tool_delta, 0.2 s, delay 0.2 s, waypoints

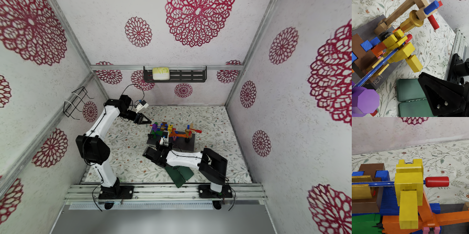R -58 702 405, 18 26 95, 98 4 -19, 0. L -173 614 469, 85 52 -3, 36 -63 -68, 40. Camera 887, 0 77 64, 100 0 0

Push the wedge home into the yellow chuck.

R500501509500501495500 L500500500500500500499
